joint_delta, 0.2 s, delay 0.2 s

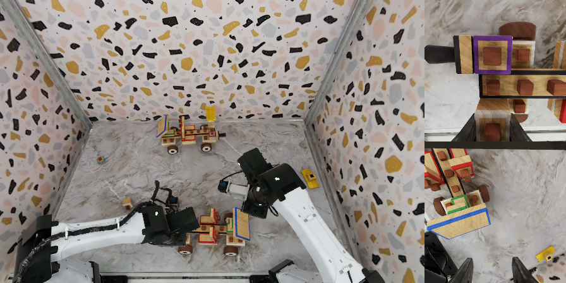R joints 27 70 79 -85 1 -45, 194 -206 224, 24 11 -97, 93 -31 19, 45. L joints -69 90 64 -58 -12 -66, 139 46 92, 24 -1 -97, -4 -100 0, 31. Camera -118 -107 907, 63 2 -77, 0 -100 -3

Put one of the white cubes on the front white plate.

R500500500500500500501 L499520474509513499469
